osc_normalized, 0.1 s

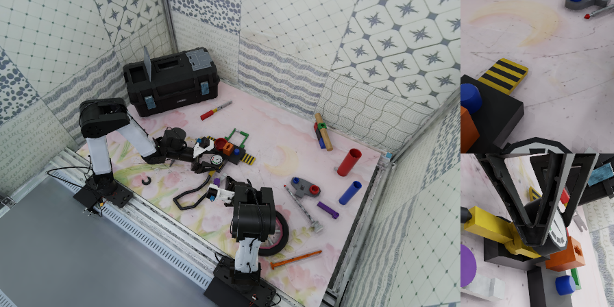R 259 -80 65, 55 79 -28, 55 -9 83, 0. L 304 11 65, 50 -79 -36, -84 -54 -1, 69. Camera -131 -339 964, 46 30 -84, 54 -84 0

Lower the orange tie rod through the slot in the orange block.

[-0.010, -0.059, 0.049, 0.021, 0.072, -0.085, 0.32, -0.047, 0.075, 0.013, -0.003, 0.022, 0.002, -0.55]
